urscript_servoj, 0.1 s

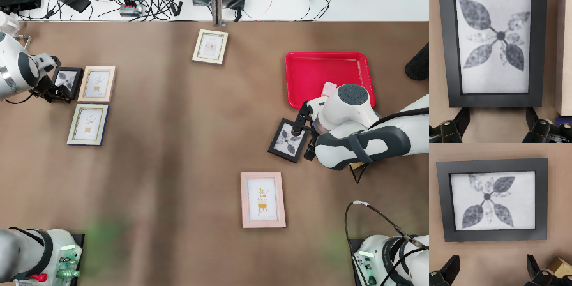R joints 24 9 3 -153 -3 161 -35, 369 -339 37, -1 0 -100, 91 -42 0, 89. L joints -10 33 20 -119 -22 149 28, 566 647 13, -1 0 -100, -3 -100 0, 75. Camera 10 -22 973, 36 3 -93, 2 -100 -3
servoj([0.4244, 0.1555, 0.0490, -2.6642, -0.0453, 2.8182, -0.6165]) # right
rq_move(1) # right
servoj([-0.1802, 0.5680, 0.3479, -2.0808, -0.3796, 2.5989, 0.4965]) # left
rq_move(41) # left

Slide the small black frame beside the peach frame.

rq_move(0) # right
servoj([-0.1814, 0.5765, 0.3478, -2.0692, -0.3810, 2.5944, 0.4911]) # left
rq_move(42) # left
